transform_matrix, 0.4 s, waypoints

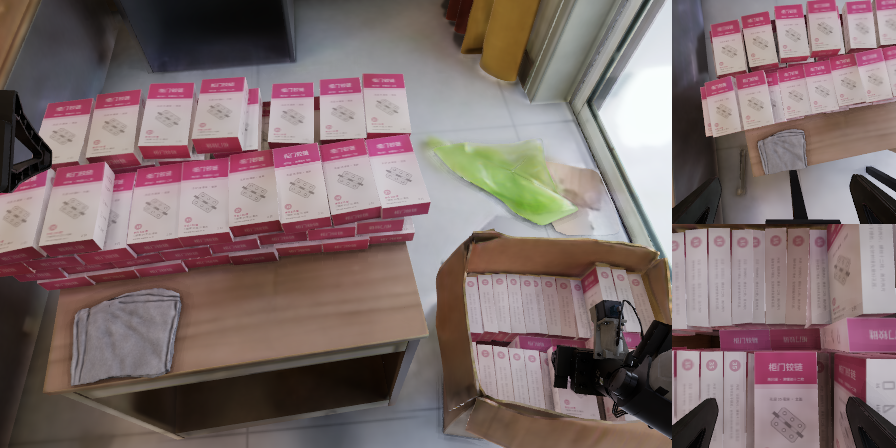R 294 -389 -225, 49 -2 -87, -5 -100 -1, 92. L 274 299 326, 48 1 -88, 1 -100 -1, 92. Camera 52 -5 609, 51 6 -86, 6 -100 -3
right matrix: 0.871 -0.051 0.488 0.294 -0.047 -0.999 -0.019 -0.389 0.488 -0.006 -0.873 -0.225; gripper: 0.092
left matrix: 0.876 0.008 0.483 0.274 0.001 -1.000 0.015 0.299 0.483 -0.012 -0.876 0.326; gripper: 0.092

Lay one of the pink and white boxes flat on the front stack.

right matrix: 0.872 -0.043 0.487 0.289 -0.041 -0.999 -0.015 -0.384 0.487 -0.006 -0.873 -0.287
left matrix: 0.876 0.008 0.483 0.274 0.001 -1.000 0.015 0.299 0.483 -0.012 -0.875 0.326
